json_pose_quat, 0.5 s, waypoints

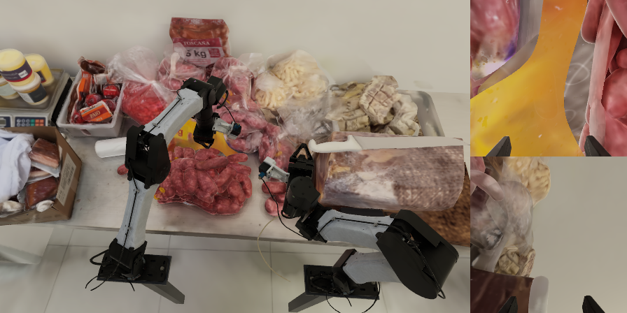R 314 -177 219, 98 -19 -1, 3 10 99, 54. L 427 123 111, 6 -2 -100, -99 13 -6, 61. Camera -159 -8 914, 54 4 -84, 6 -100 0
{"right": {"position": [0.314, -0.177, 0.219], "rotation": [0.565, 0.526, 0.479, 0.418], "gripper": 0.054}, "left": {"position": [0.427, 0.123, 0.111], "rotation": [0.013, -0.659, 0.751, -0.028], "gripper": 0.061}}

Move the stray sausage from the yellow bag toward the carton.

{"right": {"position": [0.312, -0.172, 0.222], "rotation": [0.557, 0.519, 0.485, 0.430], "gripper": 0.055}, "left": {"position": [0.437, 0.122, 0.038], "rotation": [0.021, -0.686, 0.727, -0.020], "gripper": 0.054}}
